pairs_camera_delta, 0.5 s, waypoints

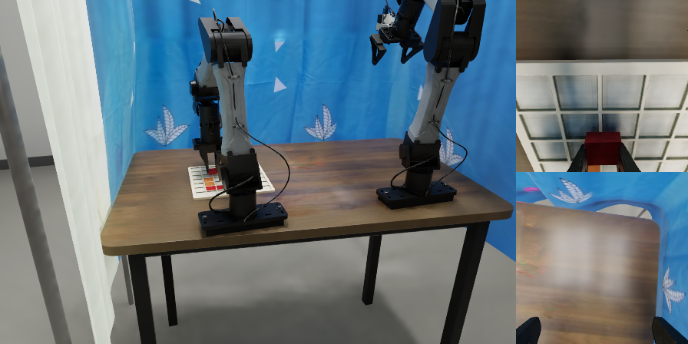R 383 -326 1178, -10 64 76, 96 -12 23, 92. L -134 -8 1189, 1 93 35, 98 -9 20, 24. Camera 482, 0 -92 -39

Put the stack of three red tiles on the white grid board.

R: position x=+0 y=+0 z=+0 | L: position x=-1 y=-4 z=+0 rotation rx=+0.9 ry=+0.0 rz=+0.1 grip=-10
